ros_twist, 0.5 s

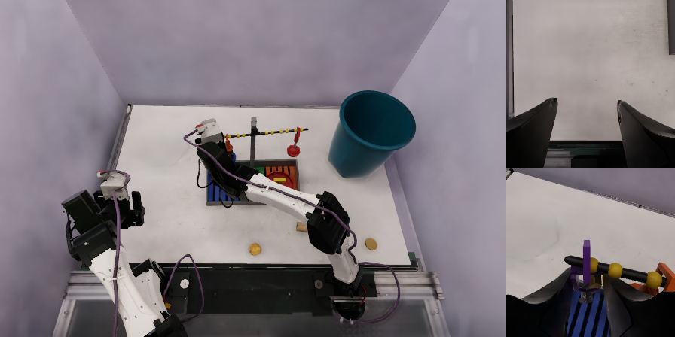R 402 141 231, 92 29 -25, 32 -95 6, 30. L 186 365 202, 76 -1 -65, 0 -100 1, 63. Camera -116 20 987, 49 -2 -87, 0 -100 2

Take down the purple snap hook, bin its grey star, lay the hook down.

right_twist: {linear: {x: 0.002, y: -0.001, z: -0.009}, angular: {x: -0.02, y: 0.02, z: 0.00}}
right_gripper: {position: 0.000}
left_twist: {linear: {x: 0.000, y: 0.000, z: 0.000}, angular: {x: 0.00, y: 0.00, z: 0.00}}
left_gripper: {position: 0.064}
